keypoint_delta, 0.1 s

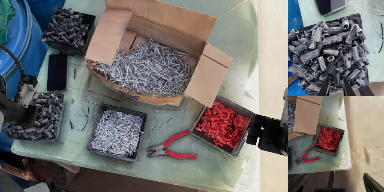R 290 581 156, 11 89 43, 97 0 -25, 93. L -351 790 263, 7 97 24, 96 -1 -27, 23. Camera 896, 0 92 39, 100 0 0

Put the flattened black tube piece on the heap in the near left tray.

R500500500495500501504500499 L506491499497500503496499500
